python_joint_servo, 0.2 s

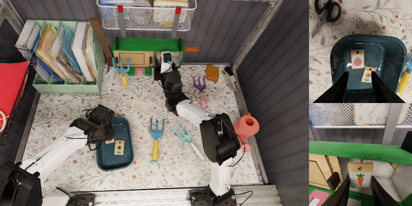R joints 24 121 81 41 14 -1, 585 -92 244, 99 17 0, 17 -99 1, 43. L joints -27 88 56 -43 -4 -39, 281 166 79, 24 -7 -97, 21 -97 12, 52. Camera 12 -1 908, 46 -7 -89, -4 -100 5
right.servo_j([0.411, 2.110, 1.411, 0.710, 0.245, -0.023])
right.gripper.move(0.043)
left.servo_j([-0.473, 1.532, 0.976, -0.752, -0.070, -0.681])
left.gripper.move(0.052)

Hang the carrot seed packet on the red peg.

right.servo_j([0.407, 2.124, 1.431, 0.695, 0.243, -0.022])
right.gripper.move(0.000)
left.gripper.move(0.053)
